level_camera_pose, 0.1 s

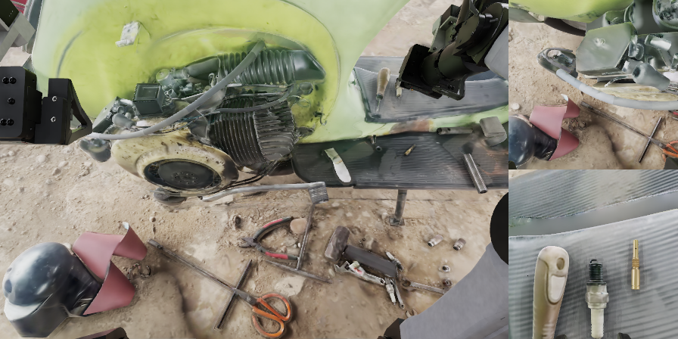R 324 378 442, 6 79 61, 95 15 -29, 31. L -257 249 213, 0 89 45, 100 0 1, 92. Camera 755, 0 86 52, 100 0 0
R581594361506579561595515471031 L436562303500589545600500501092

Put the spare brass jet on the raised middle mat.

R581589346519579558590509457032
